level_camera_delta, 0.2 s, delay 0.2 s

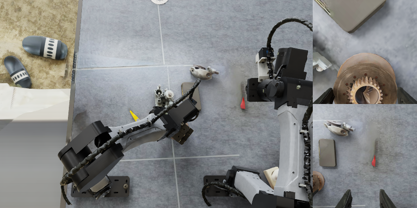R 296 695 311, -1 89 45, 100 0 2, 39. L 67 893 246, 20 95 24, 76 0 -65, 85. Camera 926, -1 94 35, 100 1 0

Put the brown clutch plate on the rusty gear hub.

R500500500500500500501 L501512502500500499459
